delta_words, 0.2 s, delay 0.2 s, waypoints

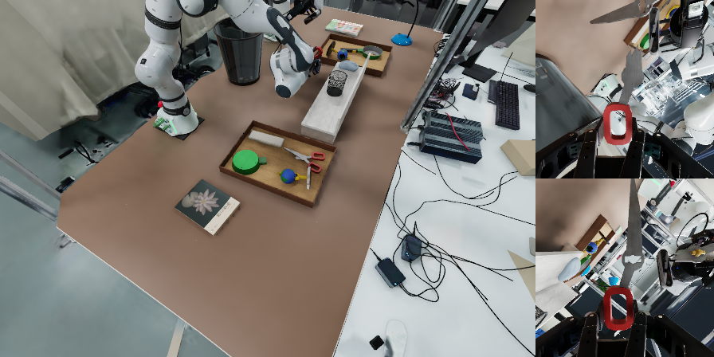R 229 621 1172, 49 1 87, -59 -73 34, 40. L 73 540 1308, -67 32 -67, 38 -63 -68, 40. Camera 866, -1 82 57, 100 1 0

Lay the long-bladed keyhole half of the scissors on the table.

R right 0 tipaway 0 close 40 L left 40 up 40 away 10 tipaway 11 cw 10 tipright 6 close 39
